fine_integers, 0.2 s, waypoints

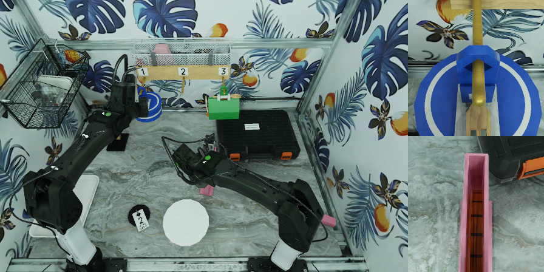R 310 -73 174, 62 -14 -77, -22 -98 0, 16. L 519 188 294, 87 0 -50, 0 -100 0, 48. Camera -127 -58 898, 63 0 -78, -1 -100 0
30969,-7308,17380,28650,-3210,10374,1645,51918,18781,29424,27215,70,15677,4785

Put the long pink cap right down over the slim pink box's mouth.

30969,-7308,17380,28650,-3210,10374,1748,51914,18788,29434,27201,74,15696,4840
